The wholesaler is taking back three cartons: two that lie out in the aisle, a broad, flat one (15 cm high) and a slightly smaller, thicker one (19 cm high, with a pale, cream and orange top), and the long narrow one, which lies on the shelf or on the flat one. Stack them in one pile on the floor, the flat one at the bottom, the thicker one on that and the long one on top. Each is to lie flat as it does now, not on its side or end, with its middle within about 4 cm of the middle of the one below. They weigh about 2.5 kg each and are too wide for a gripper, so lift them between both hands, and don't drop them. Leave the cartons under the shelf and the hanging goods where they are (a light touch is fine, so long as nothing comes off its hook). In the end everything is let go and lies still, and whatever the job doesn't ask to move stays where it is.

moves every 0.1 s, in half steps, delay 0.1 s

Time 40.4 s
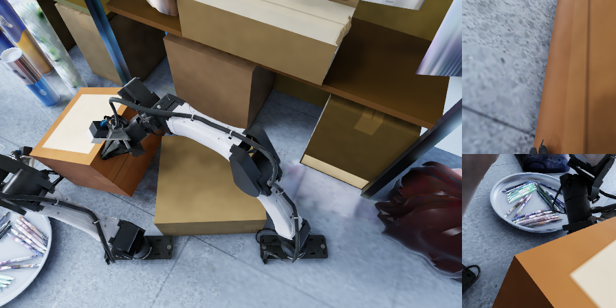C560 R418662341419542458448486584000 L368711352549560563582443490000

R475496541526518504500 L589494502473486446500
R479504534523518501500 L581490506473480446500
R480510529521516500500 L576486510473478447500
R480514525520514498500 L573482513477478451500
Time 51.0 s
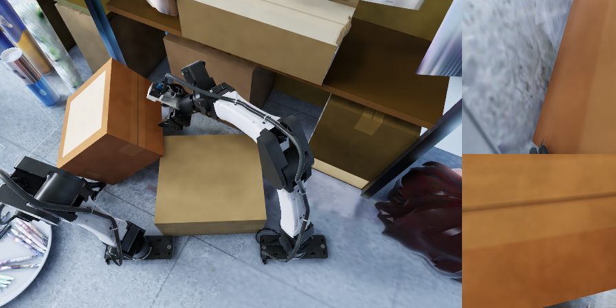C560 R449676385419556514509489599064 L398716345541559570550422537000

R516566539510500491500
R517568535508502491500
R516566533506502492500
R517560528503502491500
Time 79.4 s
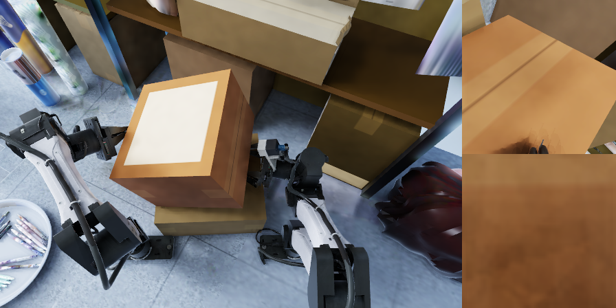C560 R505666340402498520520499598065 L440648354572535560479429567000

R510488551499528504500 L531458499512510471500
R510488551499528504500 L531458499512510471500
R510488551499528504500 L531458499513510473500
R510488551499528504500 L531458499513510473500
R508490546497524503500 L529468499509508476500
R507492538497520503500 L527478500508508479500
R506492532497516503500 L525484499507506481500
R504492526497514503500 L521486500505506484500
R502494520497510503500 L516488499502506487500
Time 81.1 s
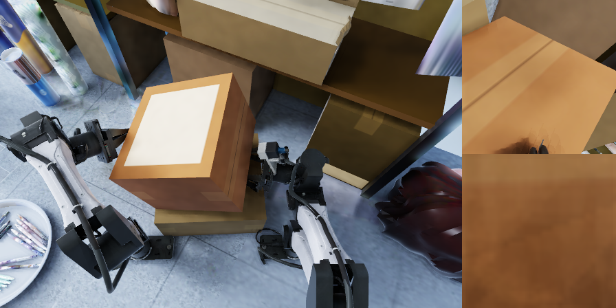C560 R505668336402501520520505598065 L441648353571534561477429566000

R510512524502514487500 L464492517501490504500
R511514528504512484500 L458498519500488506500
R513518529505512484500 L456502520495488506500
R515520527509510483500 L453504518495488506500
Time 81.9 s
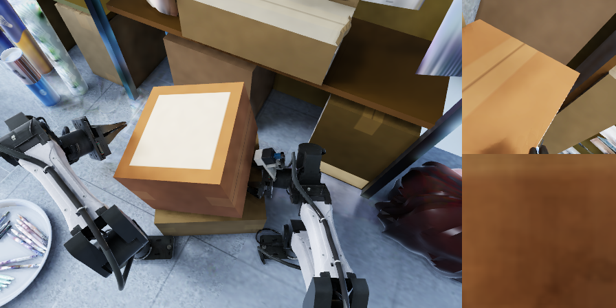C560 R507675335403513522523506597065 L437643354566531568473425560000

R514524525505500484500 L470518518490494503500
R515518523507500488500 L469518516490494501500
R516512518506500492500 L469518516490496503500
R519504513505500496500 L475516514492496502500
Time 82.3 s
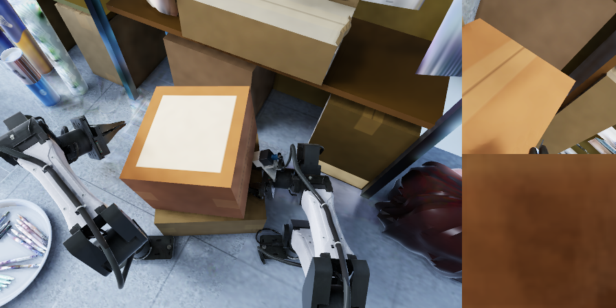C560 R509682336406524523525504597065 L435643355566531569471426561000

R520498511502502501500 L485514507495498506500
R526500509502506501500 L492510502497498505500
R526502504501510504500 L494506502
R528502502499512504500 L496504501
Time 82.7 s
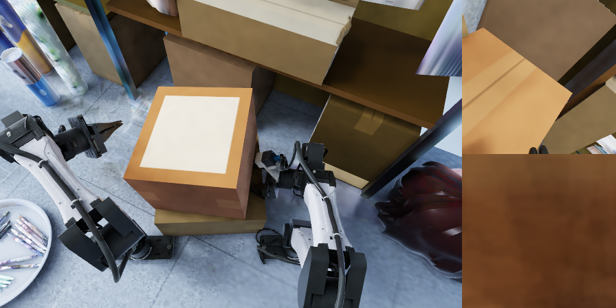C560 R512682337407526527528501596065 L433644356565533569472427562000

R527502500496514507500
R529502499496518507500
R530500497494520508500
R520500496493514511500
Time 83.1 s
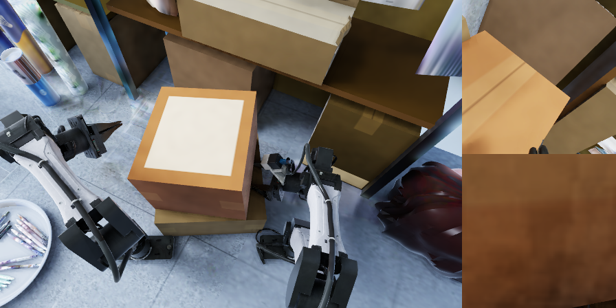C560 R518682337412528538539497592065 L433645356564534569472427562000

R516498497493514512500
R515496495491514513500
R515496493487516519500
R509502495488510516500
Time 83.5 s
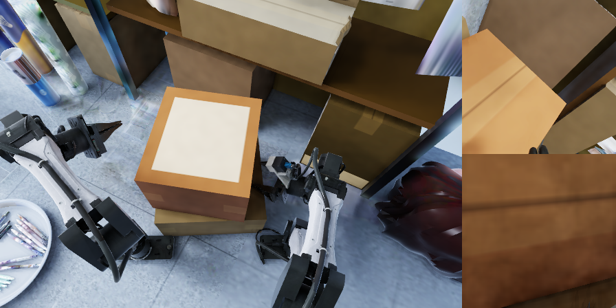C560 R520680337415526546546493589065 L433645356564534569472427562000

R511512496484512509500
R515518493481514506500
R515520495479514506500
R514522498480512504500
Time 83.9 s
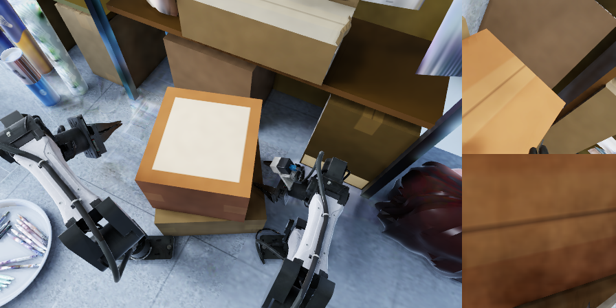C560 R522678336417522551551493586065 L433645356564534569472427563000

R512520498480510504500
R510522497480508504500
R508524498480506504500
R506524498481504506500
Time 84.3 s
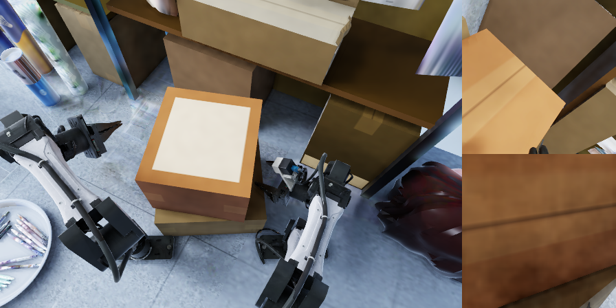C560 R523677336420522555555492583065 L433645356564534569472427563000

R503524497479504506500
R503526497477502507500
R503526497477502507500
R504524501481502506500
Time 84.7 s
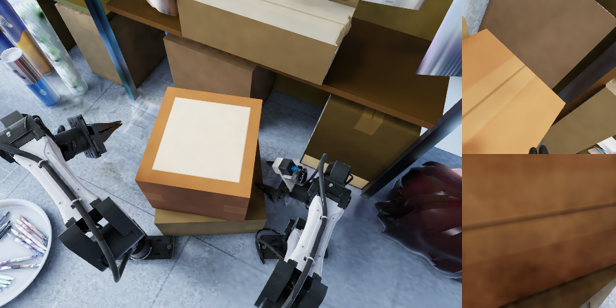C560 R523678336420523555555494583065 L433645356564534569472427563000

R504520499488502502500
R501516498489502499500
R501514498492500500500
R499512498494500500500
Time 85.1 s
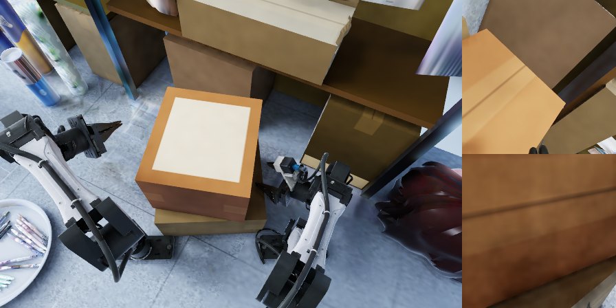C560 R524679336420525554556499583065 L433645356564534569472427563000

R499508498
R499504498
R497502497
hold
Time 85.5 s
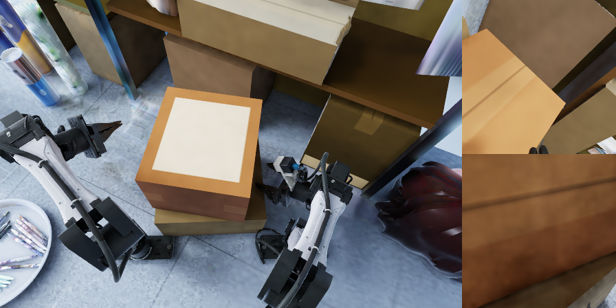C560 R524680336420526554556501583065 L433645356564534569472427563000

hold
hold
hold
R501498502 L501498502502502501500
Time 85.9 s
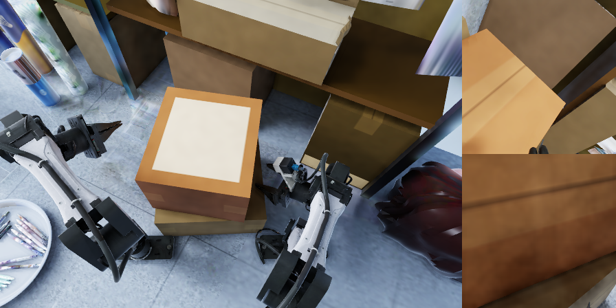C560 R524680336420526554556501583065 L433645356564534569472427563000

R503496503502502499500 L502496506505504503500
R507488508506502498500 L502492512514508510500
R510482512509504495500 L503486518522510516500
R515472516515506493500 L506480521528514523500
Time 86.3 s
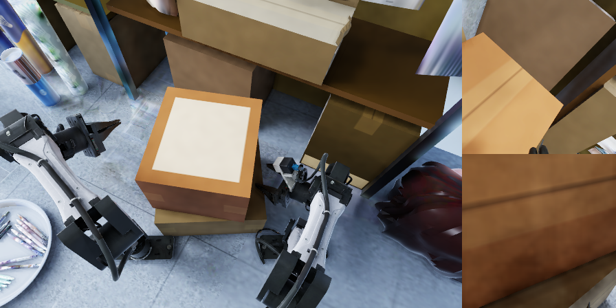C560 R524680336420526554556501583065 L432644357564533570474424560000

R519464519517508493500 L513474523532518524500
R522456523520508490500 L514472525535520525500
R522452523520506490500 L512468526535520527500
R522450523520506490500 L513466528538518528500
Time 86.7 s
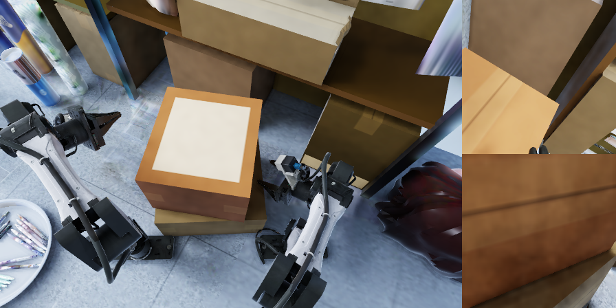C560 R526677338423525559560493580065 L432642362566529569489412547000

R522452523522506489500 L513462528541518531500
R521452521522506489500 L516462524540518529540
R520450519520508490500 L516462524538518530540
R520446519522508489500 L515462527540518529540
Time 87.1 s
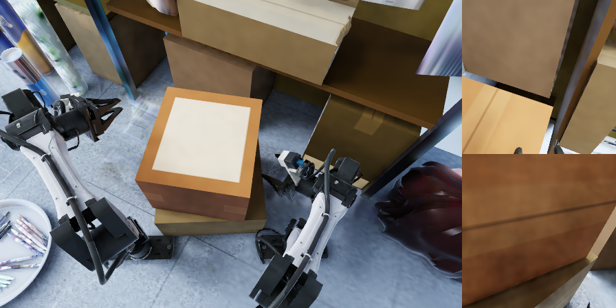C560 R529674340427525563562485577065 L432639367567526570505405531029

R520446519520506492500 L513462528540518529540
R520448517519506492500 L515462527540518529538
R520446517520506492500 L515460527541518531519
R520446517520506492524 L515460527543516533505
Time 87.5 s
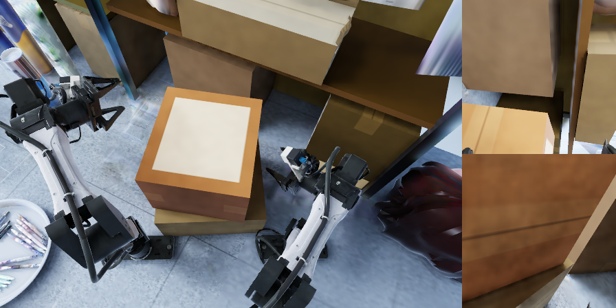C560 R533668343431523569564475573065 L434636373570521568521403509088

R519444515520506492524 L515460529545516532500
R517442514519506492511 L516462526543516531500
R516442512520504492500 L516464526540514529500
R516442512519504492500 L517462528543514531500
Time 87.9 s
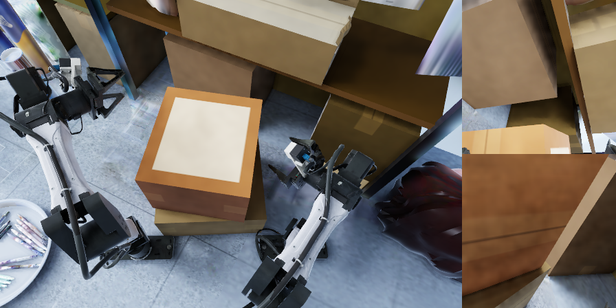C560 R535664345435522573565468568088 L435632377572518567534407489088

R518444511520504490500 L517460528545514530500
R518444511520506490500 L517460528545514530500
R518444511520506490500 L517462528545512530500
R517442509518504490500 L519462528545512530500
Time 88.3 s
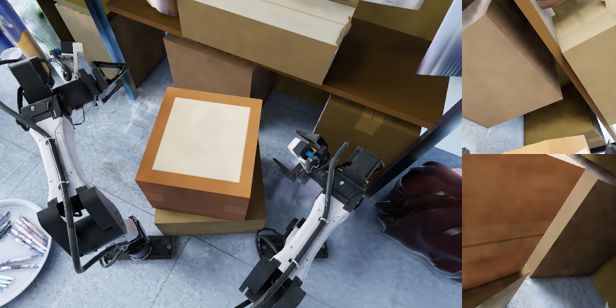C560 R539658348440519577566457562088 L436628383575513565546419464088

R517442507516504491500 L518462526545512530500
R517442509518504490500 L519462528546510528500
R517446509518504490500 L519462528549510529500
R517446507516504491500 L520466525544510526500
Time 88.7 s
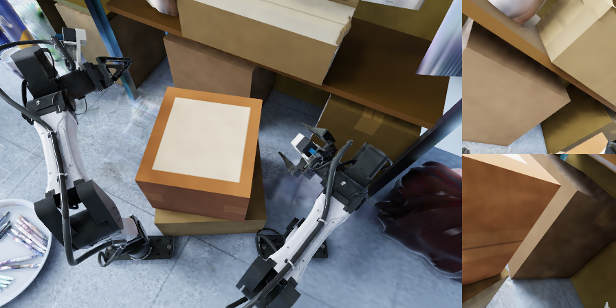C560 R542652349443517581565449556088 L438624388577508563553437443088

R517446507516504491500 L519472528541510525500
R519444507517504488500 L518468530546510526500
R519446507516504491500 L521462527548508527500
R519444507515504489500 L523460526548508527500
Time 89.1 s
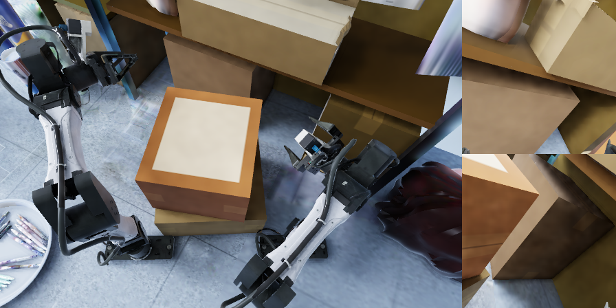C560 R545647350447514584564442550088 L440622393580505560556457429088

R519446507514504490500 L523460526548508527500
R519446509514504490500 L521462527550508527500
R521446508515504489500 L521464527549506525500
R521448506514504490500 L521466527549506525500
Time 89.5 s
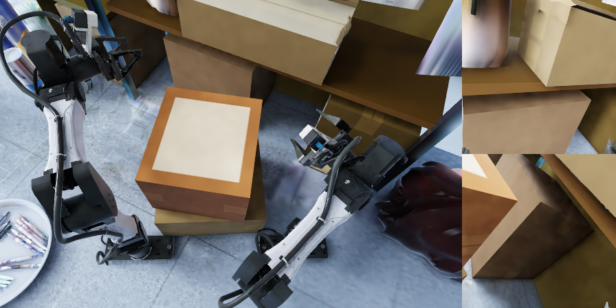C560 R548642352451511586562435544088 L442619396582501557556478420088

R519448507514504490500 L523466526547506523500
R519448507513502488500 L523464526549506523500
R519448507514504490500 L525464526551506522500
R521448508513504488500 L525464526551504522500
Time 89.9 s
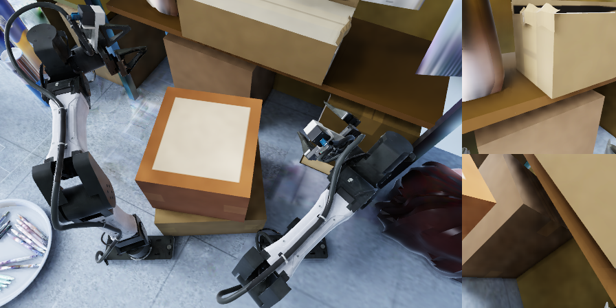C560 R552635353454508589558428537088 L445616401585497553553508415088

R519448507512504490500 L525466526548504521500
R521448508511504488500 L524466524550504520500
R523448508511504488500 L524466524552504520500
R522448510513504488500 L526468523551504518500
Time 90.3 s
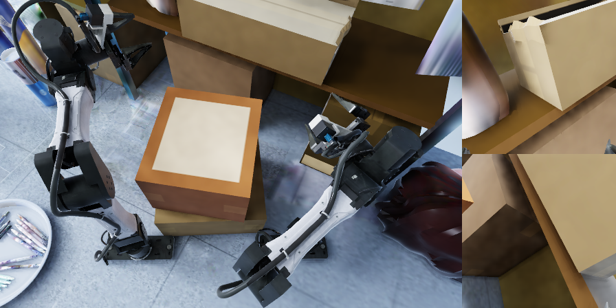C560 R555630354457506590555423531088 L448614405588494548547534418088

R520446511514504485500 L526470523549504516500
R517448509511504488500 L526470523548502514500
R520448511511506488500 L526470523548502514500
R523448514513506488500 L528470523550502514500
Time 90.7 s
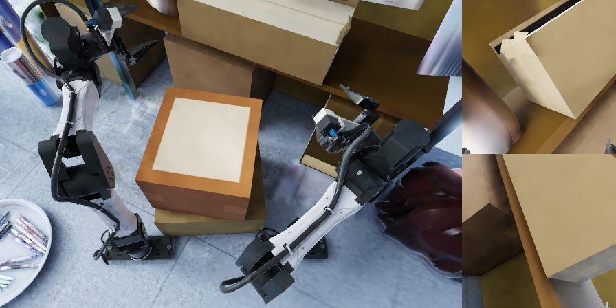C560 R557623356458502591549416525088 L452612408590491542540557428088

R526450515511508488500 L528470523550502514500
R524450518510508491500 L530470522550500512500
R522448518513510488500 L530470522552500511500
R521446521515510487500 L531470520554500511500
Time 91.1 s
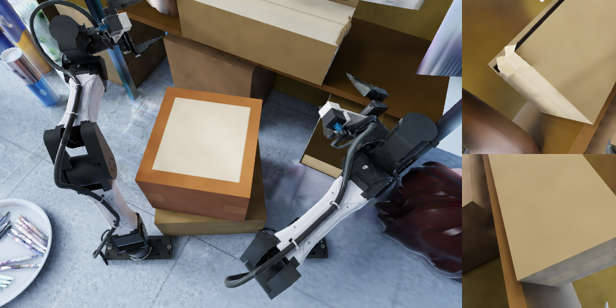C560 R560618358459499591544412519088 L455610410592488537532576444088

R520446523514510490500 L529470520553500509500
R516448526515508493500 L529472518548500506500
R514452525513508494500 L528474516541500504500
R513458523510508497500 L526476515536498502500
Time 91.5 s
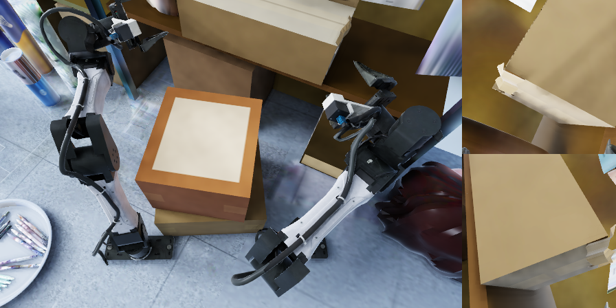C560 R562613361460496592539409513088 L459609412594486532527588462088

R511464515508508498500 L520476511525498499500
R509464514510508497500 L516474510522498497500
R506464513511506496500 L516472510522496497500
R507462515511506496500 L518474511522498497500
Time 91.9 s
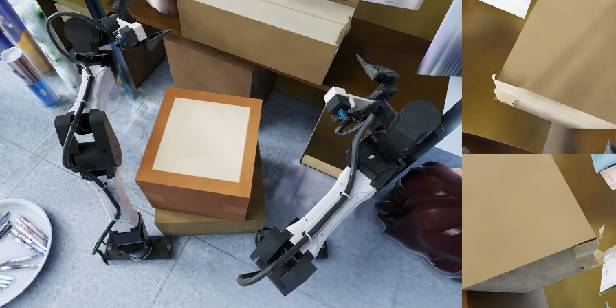C560 R563610363461493592538408510088 L461608413594484529524593472088

R509466516508506500500 L518474511524498497500
R507466517508506500500 L516476512522498495500
R506464513510506497500 L516478512517496495500
R505468509510506497500 L513478509513496494500
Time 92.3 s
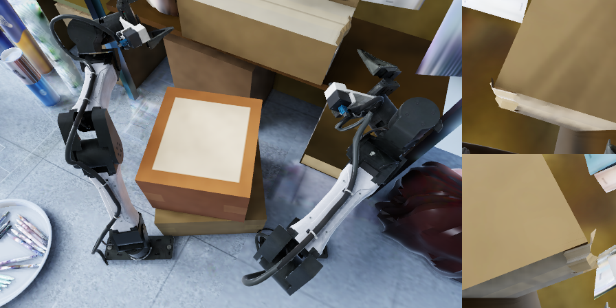C560 R563609365461491592538408508088 L462608414595484527522596481088

R506470505508506498500 L511474507510496493500
R506474505506506498500 L509474508508496491500
R506476505506506498500 L507474508508496491500
R506476505506506498500 L507476508506496492500
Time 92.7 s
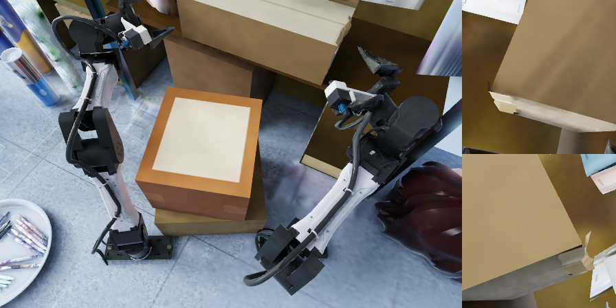C560 R563607366461490592538408506088 L463608414595484526521596483088

R503480503504506499500 L507476508504496493500
R502486501 L506480506504496493500
R502494501 L502486506503496495500
R501502502 L500494506
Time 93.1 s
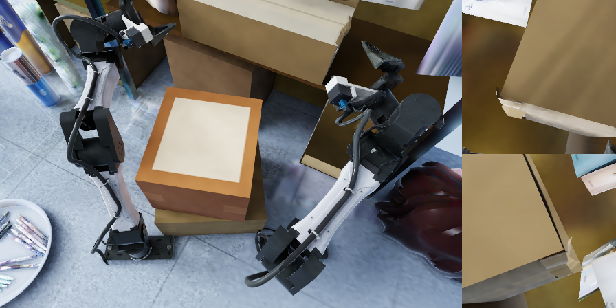C560 R564604366464488592537407503088 L464605414594480527524596487088

L499496504
hold
hold
hold
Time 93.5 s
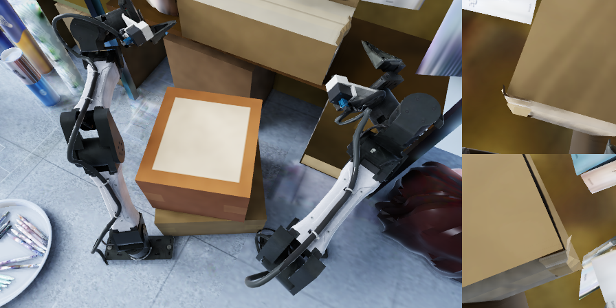C560 R564604366464488593538407503088 L464605415594480528525596487088

hold
R498502513 L516502504498500499500
R497502526498504501500 L532502509496500499500
R498504536498508501500 L545502509496498501500
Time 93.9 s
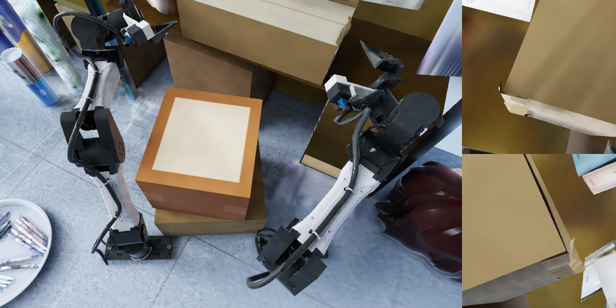C560 R563605368463489592539408505088 L466606417594480528525595482088

R500502540499512496500 L547498504503496503500
R495498525501506496500 L539484484512500505500
R480496510501496496500 L542476466516506505500
R459494496501482498500 L556476449512518507500
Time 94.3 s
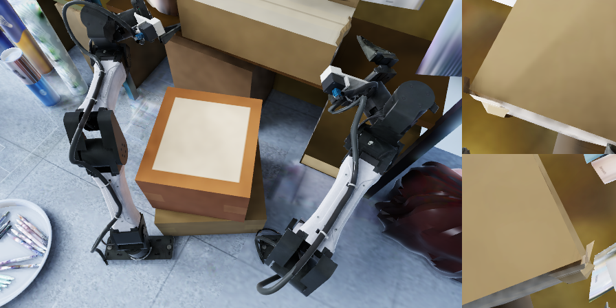C560 R563606372468491594539408505088 L469608419594483531525594478088

R444494488499472498500 L571474432511526507500
R439494485498470501500 L576476427507530508500
R434496483498466501500 L582476418505534511500
R431494479498462499500 L579474415505534511500
